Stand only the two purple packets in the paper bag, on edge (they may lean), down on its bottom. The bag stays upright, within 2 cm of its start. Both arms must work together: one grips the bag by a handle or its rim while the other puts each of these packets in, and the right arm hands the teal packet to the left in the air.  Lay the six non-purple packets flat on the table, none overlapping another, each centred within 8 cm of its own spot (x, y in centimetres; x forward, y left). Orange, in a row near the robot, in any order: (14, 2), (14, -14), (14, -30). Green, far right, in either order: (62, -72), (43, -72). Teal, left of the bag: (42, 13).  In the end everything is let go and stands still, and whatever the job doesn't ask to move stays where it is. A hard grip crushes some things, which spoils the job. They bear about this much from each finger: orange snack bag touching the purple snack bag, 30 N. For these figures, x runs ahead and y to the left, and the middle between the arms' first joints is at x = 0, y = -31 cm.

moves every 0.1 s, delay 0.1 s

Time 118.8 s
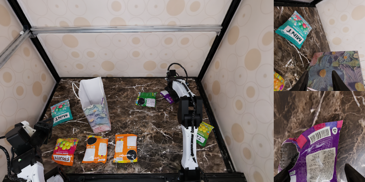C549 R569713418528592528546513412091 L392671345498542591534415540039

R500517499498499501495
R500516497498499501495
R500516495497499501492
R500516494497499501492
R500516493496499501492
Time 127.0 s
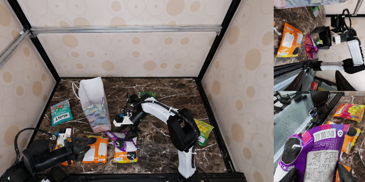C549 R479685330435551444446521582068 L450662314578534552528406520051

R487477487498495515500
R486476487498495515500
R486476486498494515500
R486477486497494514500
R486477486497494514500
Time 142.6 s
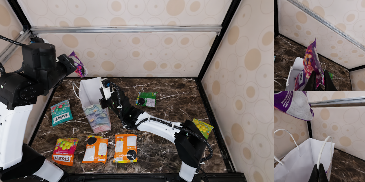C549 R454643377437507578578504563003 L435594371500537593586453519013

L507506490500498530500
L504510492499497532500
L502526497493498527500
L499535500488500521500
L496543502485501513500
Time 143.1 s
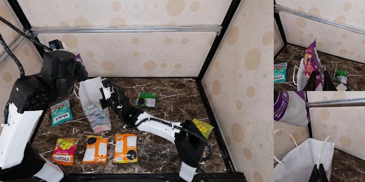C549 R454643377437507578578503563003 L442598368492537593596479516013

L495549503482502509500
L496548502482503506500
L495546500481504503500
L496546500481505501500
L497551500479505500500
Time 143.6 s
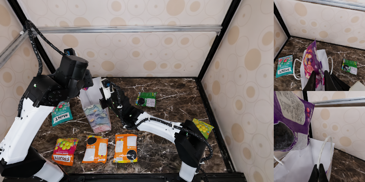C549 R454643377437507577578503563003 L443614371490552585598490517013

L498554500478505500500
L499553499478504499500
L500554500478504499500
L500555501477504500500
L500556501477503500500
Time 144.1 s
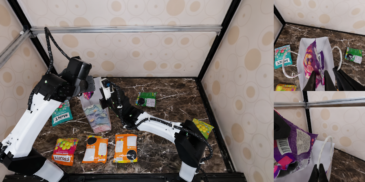C549 R454643377437507577578503563003 L442631373494568573599492515013

L499550501479503499500
L498546499480503499500
L497541498481502499500
L497539498482502499500
L497540499481502499500
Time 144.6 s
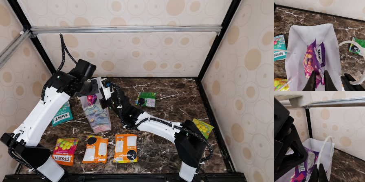C549 R454643377437507577578503563003 L443646377497581559598492516013

L495541499481502499500
L494539501481502499500
L494537501481501498500
L495535502484501497500
L497532502486500496500
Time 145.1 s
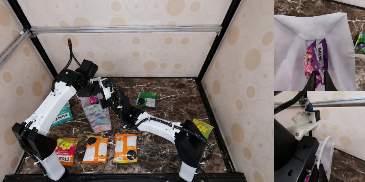C549 R455643378437507578578503563003 L442658382499589546598491518013

L501530502490500495500
R498501498 L504533503493500495500
R498501498 L504535502495500496500
R498501498 L505532501497500497500
R498501498 L503524501499499497500
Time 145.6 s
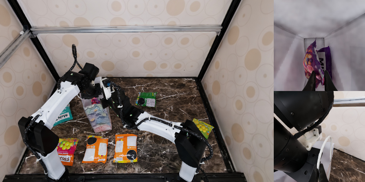C549 R455643378438508578579503562003 L442669386501591541597490520013

R498501499 L503513499499499497500
L503509496499500496500
L504505495499500496500
L504507495499500496500
L503505494499500496500
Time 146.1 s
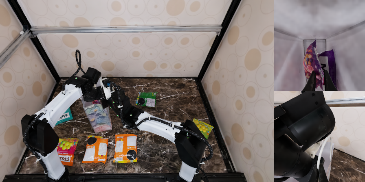C549 R455643378438508578579502562003 L441676388500591541597491521013

L502505493499500496500
L502505493499500496500
L503502492499500496500
L503501492498500496500
L503500492498500496500
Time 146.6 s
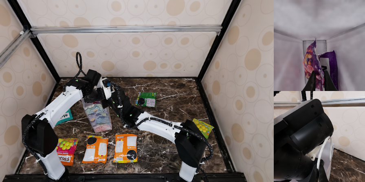C549 R455643378438508578579503562003 L441679388500590543597490521013

L503500491497500497500
L503500491497500497500
L503500491497500497500
L502500491497501497500
L502500492497501497500
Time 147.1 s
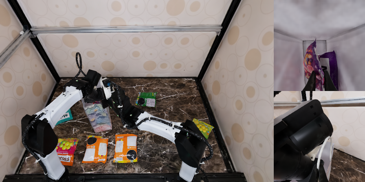C549 R455643378438508578579503562003 L441679388500590543597490522013

L502500492498501498500
L502500494498501498500
L501500495
L501500497
L500500498
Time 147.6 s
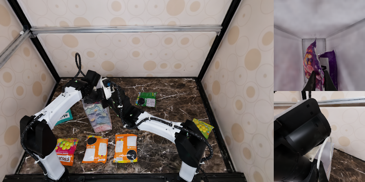C549 R455643378438508578578503562003 L442679387502591542597488522013

hold
hold
hold
hold
hold
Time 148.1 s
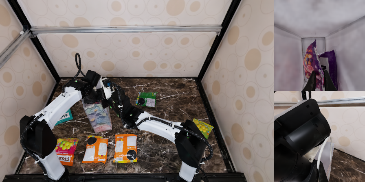C549 R455643378438508578578503562003 L442679386503591541597488521013

hold
L500499501500500501514
L500499501500500501513
L499499501501499501509
L496499502
L496499502501499503500
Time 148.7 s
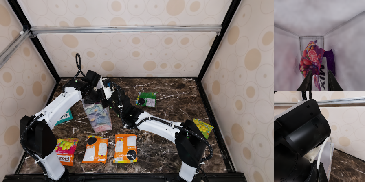C549 R455643378438508578578503562003 L443679386505591540597486521025

L496499502
L496499502
L497500502
R500500500500501500514 L498499502
R500500500500501501511 L499498501
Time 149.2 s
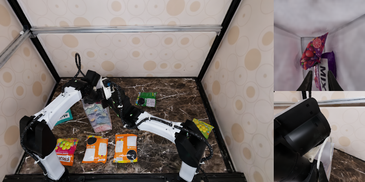C549 R455643378438508578578503562005 L442679386503591541597487521025

R505498496500501501506 L500498500
R509493491 L500499499
R518490480 L500499498
R527485470501501503500 L500498498
R531475466503502504500 L499488496496501499500
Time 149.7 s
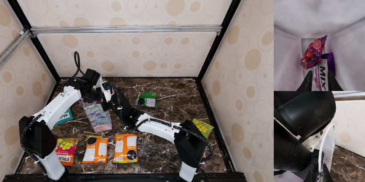C549 R456649375437513577577501563014 L442676387503590543597487522025

R530470469504502505500 L499479494493502499500
R522476482503503505500 L497474490493503500500
R516486492502504503500 L497480483490504503500
R511493499501504502500 L496500482488504504500
R509495499501504502500 L498504481490504505500
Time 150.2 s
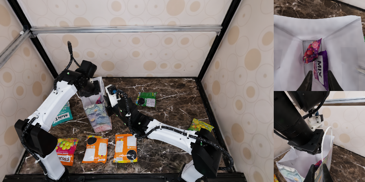C549 R462643367435510576576502565014 L442661386504589545597485520025

R509493499501503502500 L499505482492504505500
R508492499501503503500 L499501483495504505500
R508490499501503503500 L500498488498504504500
R506489499502502503500 L500495490500503504500
R504491499502501502500 L499492491502502503500
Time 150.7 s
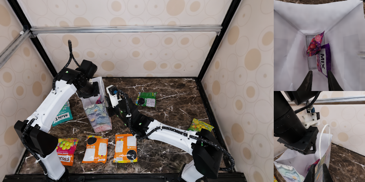C549 R464643366437510577578503563014 L442660381501592540598490519025

R501496499 L499491491502502503500
L499491492503502503500
L499493492502502503500
R499498500 L499495493502502502500
L499496493502502502500
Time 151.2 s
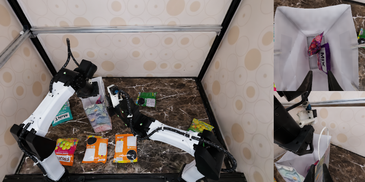C549 R465642366438508578578503562014 L442656379500590545598492517025

L499499494
L499503496
L500507498498501502500
L499509498497501502500
L500509498497501502500
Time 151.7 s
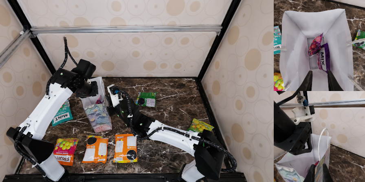C549 R465641366438508578578503562014 L442653377500588548598491516025

L500509498497501502500
L500509498497501502500
L500508499498501502500
L500506499
L500503500
hold
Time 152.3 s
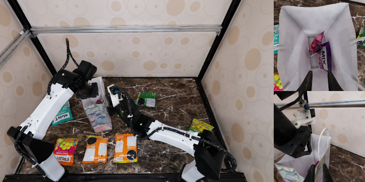C549 R465641366438508578578503562014 L441655377499589546599493516025

hold
hold
R512504508498496497516 L500487497505500501494
R524508515495492495516 L500474494510500501494
R534512520494489492509 L500463490514500502495
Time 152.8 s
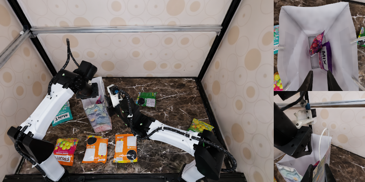C549 R465642367436508577577503564025 L442655376498589546599495515022

R537517519494487489516 L498451489518499501500
R530523513495483487515 L496446490520498501500
R523529508495482485508 L496447493519497500500
R521536507495481484514 L494448494520496500500
R520537506496481484514 L493449493520495499500
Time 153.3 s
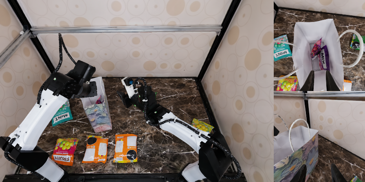C549 R481646378431519570570497571047 L443640372496579561599496512019

R519537507496482485508 L492451492519495499500
R519541509496482485515 L484462486517492494505
R519543510496481485514 L476476479515489489505
R520538511497481486508 L470488473512487486500
R520534511498481487515 L470497476511487483505
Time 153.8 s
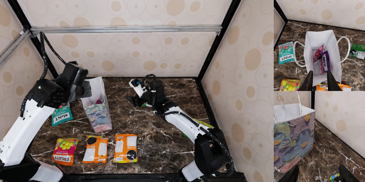C549 R492660385425534557556488582071 L438630365493568573598493516023

R520532509498481488515 L473502484510487482505
R521534508498481489508 L474509489509488481500
R514527502497485492500 L485504497507491484500
R515529502496485493508 L489505499508493483505
R517530503496484493508 L489506499508493482505
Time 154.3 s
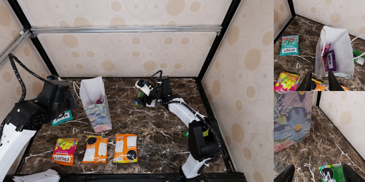C549 R501671392422544545540480589087 L426634355492563577593478528028

R521534508495483492500 L483514496507492481500
R518530504494487493500 L489505498507495483500
R518532500493486494500 L490504499509495483505
R519532498493485494500 L490508501509495482505
R522536502493484494500 L485515499508494481500
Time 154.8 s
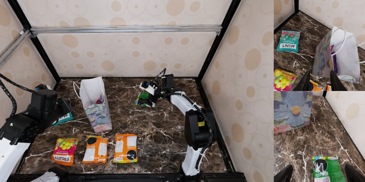C549 R509680398422552535525475594093 L418641352493561579586463536035

R519531498492487496500 L492506501508496484500
R520533495491487496500 L494504503509497484505
R519532494491486496500 L493507504510497483505
R523535499492485496500 L485514502509495482500
R518530493490488498500 L492507504508497485500
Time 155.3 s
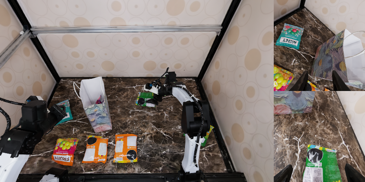C549 R517691405423559525509472596093 L410650348493558581574449543041

R511522485489491500500 L493506504510498484500
R501510480489494502500 L490509504512497482500
R498502482491496504500 L487514503511496483500
R497502485491498504500 L487514503512497482500
R497502486491498504500 L490509505514498482500
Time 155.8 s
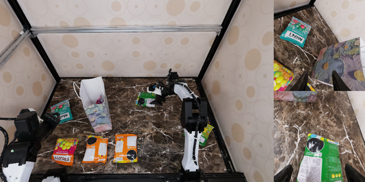C549 R522697406424563519501473596093 L402661346493556583559436548041

R498503487491499504500 L488508504513498483500
R498503490492499503500 L497498506512501488500
R499504492494500501500 L500494507512503490500
R500504495496500500500 L499494507512502492500
R501502498 L496498505510501492500
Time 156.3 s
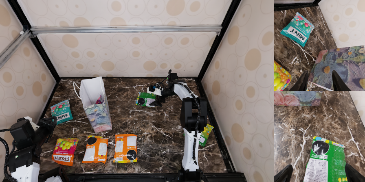C549 R521697403422561513500479598093 L396668345494551586544424548041

L496497505509501493500
L498494505509502494500
L499493505509502495500
L499494505509501495500
L498494505509501495500
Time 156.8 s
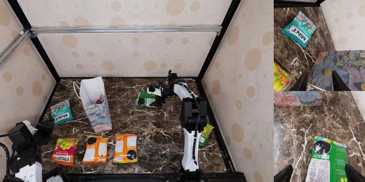C549 R521697402422561512500481598093 L393672344495549587537420547041

L497495504508501495500
L499492504508501497500
L501490505507502498500
L503489505507503499500
L502488505506503499500
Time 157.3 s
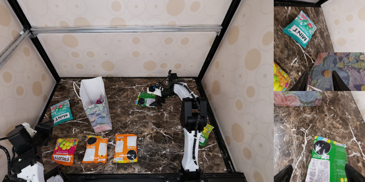C549 R521697402422561512500481598093 L392674344496547588533417546041

L502489505506503499500
L501489505506502499500
L501491504505502500500
L501494503503501500500
L500497501
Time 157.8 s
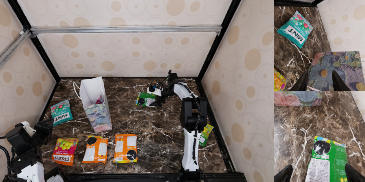C549 R521697402422561512500481598093 L392671345498543590534415541041

hold
hold
hold
hold
R499515503500503500500
R498528507500506500500
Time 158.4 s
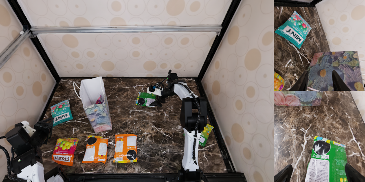C549 R521697403422561513500480598093 L392670345498542591534415540041

R497539508499508500500
R498537508498508500500
R494530509499506499500
R490522508500504499500
R488519505
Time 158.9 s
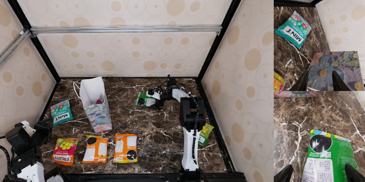C549 R520708405423561518507480598093 L392670345498542591534415540041

R489518502
R492517501
R494516500
R495515499498502499500
R495516498497502499500
